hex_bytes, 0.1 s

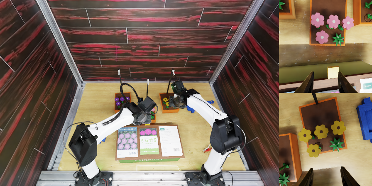R 228 775 529, -3 91 41, 99 8 -12, 48. L 23 762 411, 15 92 37, 99 -17 1, 43. Camera 914, 0 78 63, 100 0 0

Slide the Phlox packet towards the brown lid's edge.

7B88797C37ED7C78817047668107987957B87DA893
